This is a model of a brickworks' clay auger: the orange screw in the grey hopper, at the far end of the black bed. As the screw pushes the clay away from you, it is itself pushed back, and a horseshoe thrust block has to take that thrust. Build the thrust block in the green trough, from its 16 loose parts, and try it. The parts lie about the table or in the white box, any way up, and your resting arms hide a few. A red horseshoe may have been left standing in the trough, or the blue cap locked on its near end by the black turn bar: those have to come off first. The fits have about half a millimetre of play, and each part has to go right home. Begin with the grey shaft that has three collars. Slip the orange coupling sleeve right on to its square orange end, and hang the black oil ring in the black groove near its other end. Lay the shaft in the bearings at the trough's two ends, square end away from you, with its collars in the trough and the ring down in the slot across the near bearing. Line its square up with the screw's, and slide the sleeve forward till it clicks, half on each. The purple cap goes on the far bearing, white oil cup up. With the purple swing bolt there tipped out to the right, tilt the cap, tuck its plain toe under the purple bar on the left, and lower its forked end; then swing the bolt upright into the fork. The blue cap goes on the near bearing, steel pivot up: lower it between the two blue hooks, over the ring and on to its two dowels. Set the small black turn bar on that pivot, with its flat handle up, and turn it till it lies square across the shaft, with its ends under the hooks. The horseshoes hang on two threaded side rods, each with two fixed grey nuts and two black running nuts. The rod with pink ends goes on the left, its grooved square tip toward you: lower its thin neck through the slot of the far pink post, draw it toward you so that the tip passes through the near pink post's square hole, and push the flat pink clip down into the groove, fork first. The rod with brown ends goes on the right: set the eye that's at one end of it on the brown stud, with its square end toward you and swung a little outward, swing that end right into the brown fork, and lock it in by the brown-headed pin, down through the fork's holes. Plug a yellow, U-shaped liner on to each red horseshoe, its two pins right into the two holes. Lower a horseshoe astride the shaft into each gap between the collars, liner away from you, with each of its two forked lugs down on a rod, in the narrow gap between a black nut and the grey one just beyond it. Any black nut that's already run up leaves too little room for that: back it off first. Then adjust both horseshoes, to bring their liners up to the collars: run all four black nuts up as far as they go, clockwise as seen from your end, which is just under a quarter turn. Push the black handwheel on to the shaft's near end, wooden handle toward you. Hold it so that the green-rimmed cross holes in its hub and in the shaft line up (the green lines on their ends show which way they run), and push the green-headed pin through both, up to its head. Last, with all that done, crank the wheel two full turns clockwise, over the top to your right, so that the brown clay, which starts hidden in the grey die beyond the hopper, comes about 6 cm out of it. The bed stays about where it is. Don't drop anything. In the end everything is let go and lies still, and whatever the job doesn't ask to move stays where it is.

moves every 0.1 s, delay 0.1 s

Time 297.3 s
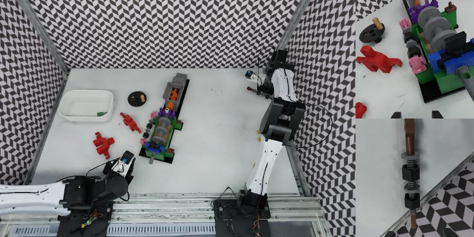C559 R608699415525590537548456576038 L455688323532541585585528455025

R500508500
R500507500
R500504500
hold
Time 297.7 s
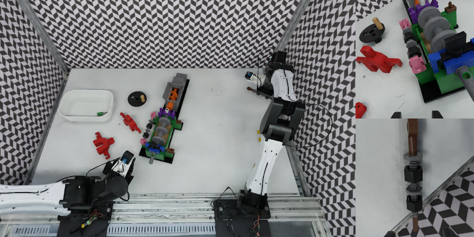C559 R609700415524590537548456576038 L455688323532541585585528455025

hold
hold
hold
hold
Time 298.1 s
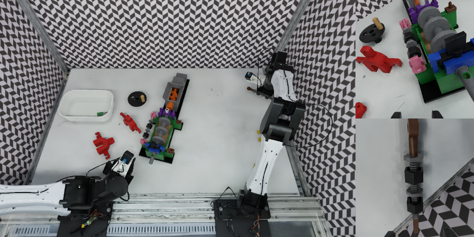C559 R609702416525590536548456576038 L455688323532541585585528455025

hold
R494506507498503495500
R488514514495506490500
R488521519493508486500
R486523518493509485500
R491515509494508487500
R501509503495509488500
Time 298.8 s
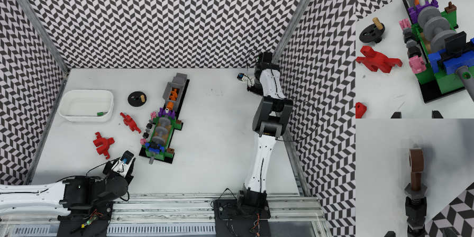C559 R602711422534589530546456577038 L455688323532541585585528455025

R505503503497508489500
R507502504498508490500
R504502500497506492500
R504502498498504494500
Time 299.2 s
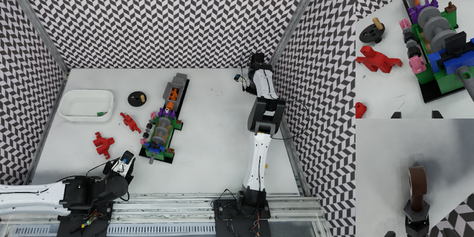C559 R605714424542587527547454575038 L455688323532541585585528455025

R503501497498503495500
R504501499499502496500
R505503500499502496500
R507506500499502496500
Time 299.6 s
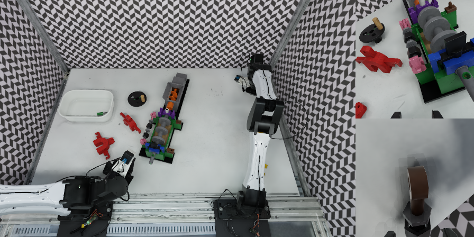C559 R605715424544586525547455576038 L455688323532541585585528455025

R506505501499502496500
R505501502500501497500
R503497502501501497500
R503496502501501497500
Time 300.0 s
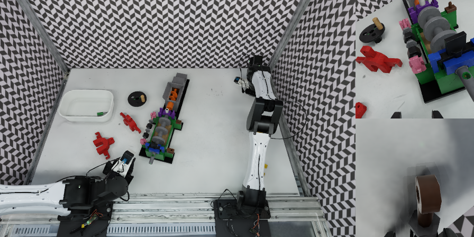C559 R605717424544587524547455576038 L455688323532541585585528455025

R503496502500501497500
R503497501500501497500
R502496500500501497500
R501498498
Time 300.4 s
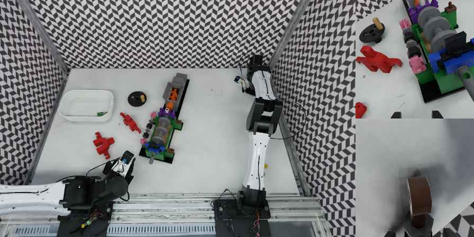C559 R606716424545586525547454575038 L455688323532541585585528455025

R500498498
hold
hold
R500499499500500500461
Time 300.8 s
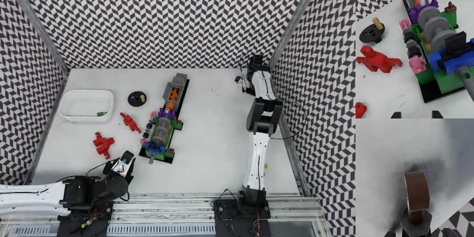C559 R607716424547585524546453575030 L455688323532541585585528455025

R499499499500500500461
R499498500500500500479
R499498500500500501479
R500498500500500501479
hold
R499498501
R499498501
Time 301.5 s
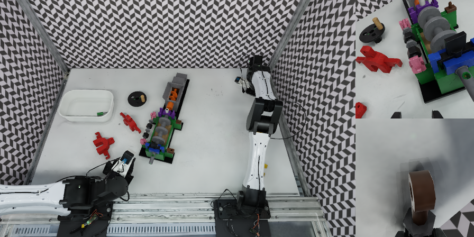C559 R607716423547585523546454576022 L455688323532541585585528455025

R499498502
R499498502
R499498503
R499500502
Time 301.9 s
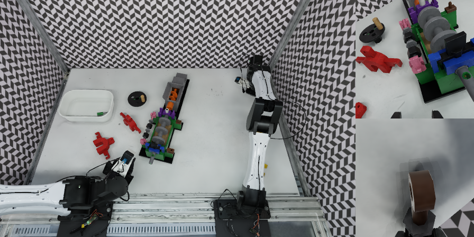C559 R607716423547585523546454576022 L455688323532541585585528455025

R500500502
hold
hold
R500490501 L507490504496500497514
